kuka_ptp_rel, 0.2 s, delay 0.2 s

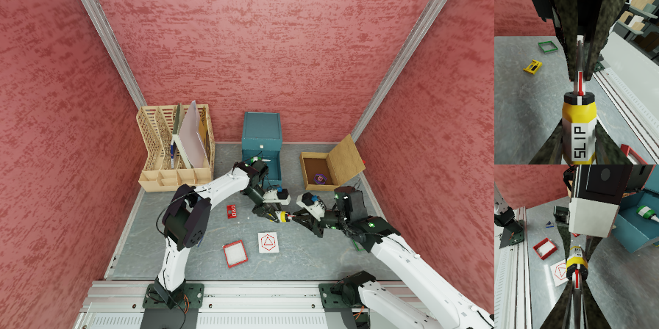R joints 18 55 39 -30 -42 -29, 215 -120 175, 29 78 -55, 91 -39 -8, 13. L joints -39 120 96 -62 58 70, 236 -63 136, -50 -69 -52, -86 46 22, 38. Camera -47 59 799, 63 -1 -78, 0 -100 1

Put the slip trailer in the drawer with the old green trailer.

R: PTP_REL {A1 -0.27, A2 -0.05, A3 0.09, A4 -0.07, A5 -0.56, A6 1.20}
R: GRIP(0.0)
L: PTP_REL {A1 -0.06, A2 0.08, A3 0.09, A4 0.08, A5 0.05, A6 -0.08}
L: GRIP(0.0)
